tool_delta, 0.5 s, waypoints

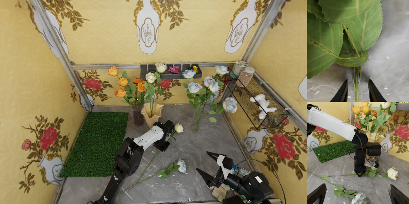R 227 612 218, -75 11 66, 66 -1 75, 93. L 44 859 394, 1 100 -1, 79 -1 -61, 31. Camera 877, 0 72 70, 100 0 0

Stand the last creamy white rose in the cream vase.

R494500501501499501501 L502496515503501502469
